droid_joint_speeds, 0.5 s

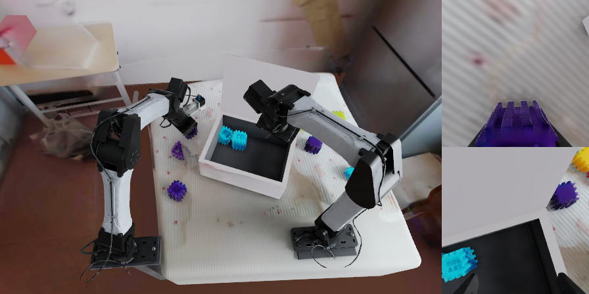R joints 34 91 83 -71 28 71, 308 -195 182, 39 -30 -87, -63 -78 -2, 75. L joints -21 125 94 -42 10 28, 441 110 33, 21 -26 -94, -77 -63 0, 49. Camera -172 22 865, 53 -3 -85, -7 -100 -1

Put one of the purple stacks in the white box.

[-0.87, -0.46, -0.46, 0.16, -0.21, -0.40, 0.20, -0.29, -0.20, 0.56, -0.73, -0.23, -0.69, 0.60]
